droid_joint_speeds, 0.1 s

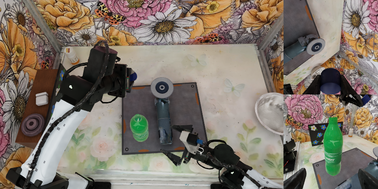R joints 51 53 13 37 -15 0, 171 -26 206, 41 91 -4, 91 -41 -1, 93. L joints -27 88 104 -60 7 -106, 353 105 334, 57 -43 -70, 75 -6 66, 32. Camera -2 34 910, 44 5 -89, 2 -100 -5

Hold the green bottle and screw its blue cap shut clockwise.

[0.16, 0.12, -0.07, 0.18, 0.20, 0.01, 0.00, -0.02, 0.16, 0.32, -0.36, -0.15, -0.12, 1.00]
